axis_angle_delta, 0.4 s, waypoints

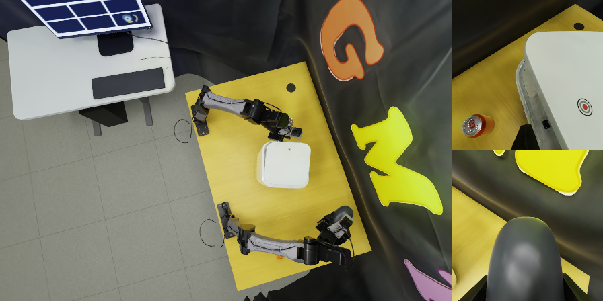R 460 -369 374, 81 34 -49, 50 -83 25, 64. L 380 21 317, 59 -49 -64, -64 -77 0, 0. Camera 59 -96 1330, 3 13 -99, 96 -27 0

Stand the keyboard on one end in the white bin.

right gripper: 5.7
left position: -2.2 17.8 0.7; rotation: 0.11 0.25 0.96 21.9; gripper: 0.0
